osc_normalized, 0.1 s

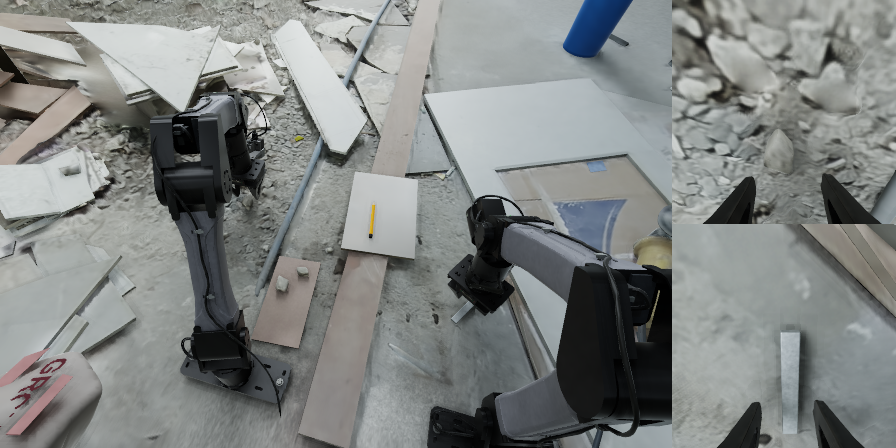R 245 -180 22, 5 -6 -100, -56 -83 2, 40. L 391 372 29, -2 -1 -100, 4 -100 0, 49. Camera -128 -5 709, 57 16 -80, 27 -96 -1

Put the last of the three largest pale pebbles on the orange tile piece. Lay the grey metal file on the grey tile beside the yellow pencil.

[0.000, 0.000, 0.000, 0.002, 0.004, -0.002, 0.13, 0.000, 0.000, 0.000, 0.000, 0.000, 0.000, -0.09]
